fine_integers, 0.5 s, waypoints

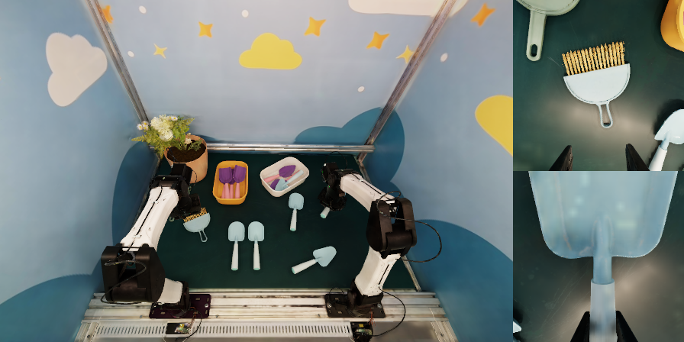R 370 -285 67, 10 -14 -99, -62 -79 5, 21. L 287 302 147, 19 0 -98, 30 -95 5, 43. Camera -116 70 872, 65 -3 -76, 0 -100 3
36972,-28462,6683,28686,-9863,2118,2132,28732,30207,14698,30636,4847,2987,4312

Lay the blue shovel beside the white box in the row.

23963,-12296,6693,30589,-3715,2486,816,28716,30209,14699,30640,4848,2975,4448
